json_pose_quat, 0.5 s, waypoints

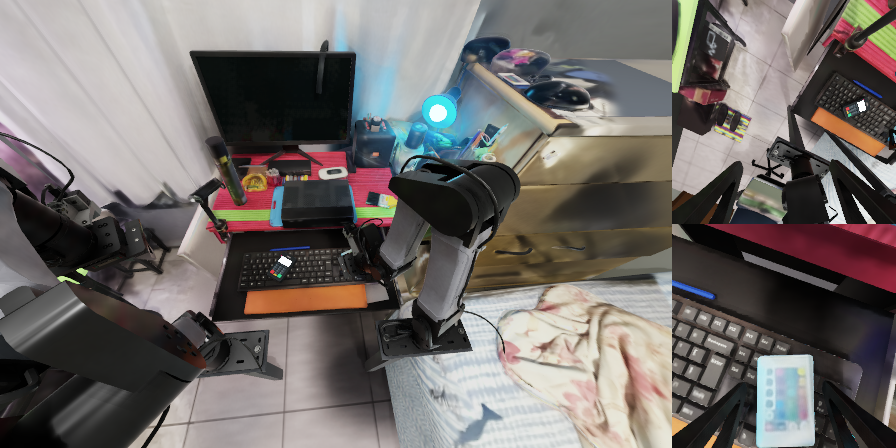R 254 -109 -65, 53 19 -83, 36 -93 2, 83. L 119 350 207, 15 8 -98, 50 -87 0, 92. Camera -85 2 570, 60 -8 -79, -9 -100 4
{"right": {"position": [0.254, -0.109, -0.065], "rotation": [0.045, -0.939, -0.176, -0.291], "gripper": 0.083}, "left": {"position": [0.119, 0.350, 0.207], "rotation": [0.021, -0.963, -0.257, -0.084], "gripper": 0.092}}

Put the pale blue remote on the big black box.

{"right": {"position": [0.252, -0.110, -0.066], "rotation": [0.044, -0.940, -0.176, -0.289], "gripper": 0.080}, "left": {"position": [0.119, 0.351, 0.207], "rotation": [0.021, -0.963, -0.256, -0.084]}}
